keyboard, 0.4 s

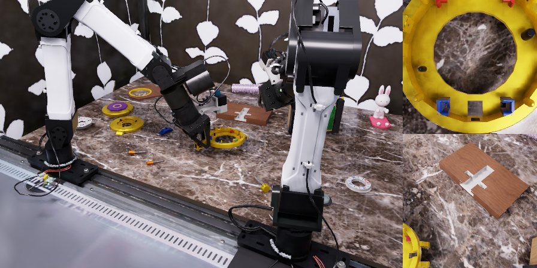R 180 387 893, -25 60 76, 93 -8 37, 47. L 2 485 842, 41 90 15, 50 -8 -86, 21. Camera 527, -1 48 88, 100 1 0

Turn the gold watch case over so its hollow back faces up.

L> f2 s1 x14
